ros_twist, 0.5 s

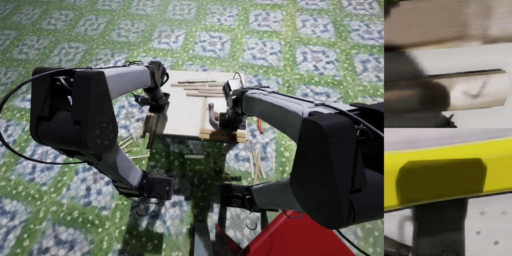R 269 -122 13, 0 0 -100, -1 -100 0, 2. L 334 181 13, 0 0 -100, 99 -14 0, 2. Camera 60 -3 560, 34 7 -94, 9 -99 -4

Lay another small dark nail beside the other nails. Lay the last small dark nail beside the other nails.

right_twist: {linear: {x: 0.028, y: -0.002, z: 0.021}, angular: {x: 0.03, y: -0.08, z: -0.01}}
right_gripper: {position: 0.000}
left_twist: {linear: {x: 0.164, y: 0.022, z: 0.133}, angular: {x: 0.13, y: -0.45, z: -0.83}}
left_gripper: {position: 0.000}
